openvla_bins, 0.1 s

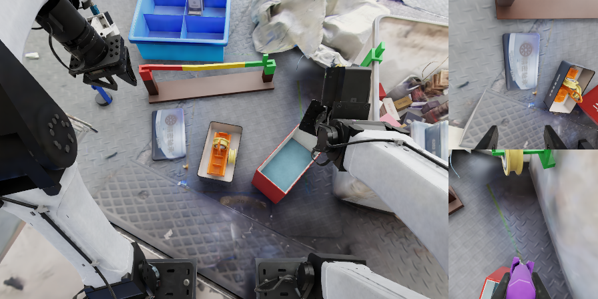R 234 -70 553, 30 -24 92, 89 43 -18, 21. L -220 -145 523, 21 35 91, 97 -18 -15, 44. Camera 659, 0 -39 -92

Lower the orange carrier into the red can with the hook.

128 125 128 127 128 128 13 128 128 128 128 128 128 119
